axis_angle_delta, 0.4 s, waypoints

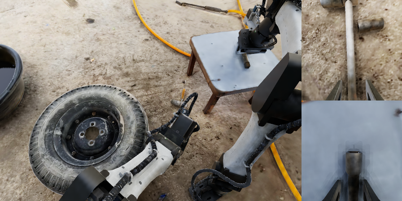R 314 -531 216, 33 -18 -93, -50 -86 -1, 35. L 215 -184 27, 38 -38 -84, -81 -58 -10, 37. Camera 40 1 668, 47 -25 -85, -48 -88 -1

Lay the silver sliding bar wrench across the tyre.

right position: 0.6 -0.5 0.1; rotation: -0.45 -0.86 0.22 2.3; gripper: 3.5
left position: 0.8 -0.7 -0.9; rotation: -0.85 -0.17 0.50 2.0; gripper: 3.6
